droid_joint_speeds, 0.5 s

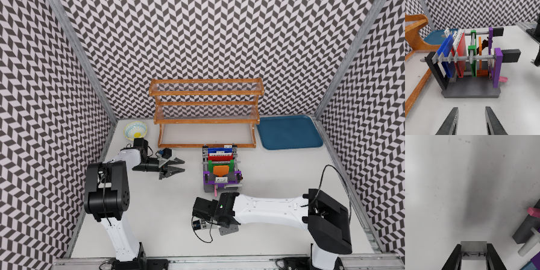R joints 71 106 73 -57 18 -32, 160 -8 55, 29 -9 -95, 94 22 26, 29. L joints 3 109 67 -42 74 89, 351 163 121, 8 -96 -27, -99 -6 -8, 33. Camera -104 64 875, 64 1 -77, -1 -100 -2

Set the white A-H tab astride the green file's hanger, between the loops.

[0.06, -0.26, -0.25, 0.31, 0.28, 0.49, 1.00, 0.00, 0.00, 0.00, 0.00, 0.00, 0.00, 0.64]
